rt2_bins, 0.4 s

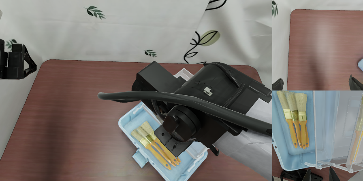R 187 -99 167, 16 -16 -97, 67 -70 23, 24. L 277 281 297, 46 1 -89, 3 -100 0, 92. Camera 74 3 573, 49 2 -87, 4 -100 0

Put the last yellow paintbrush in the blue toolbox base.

0 152 102 130 142 150 125 192 128 128 128 128 128 128 0
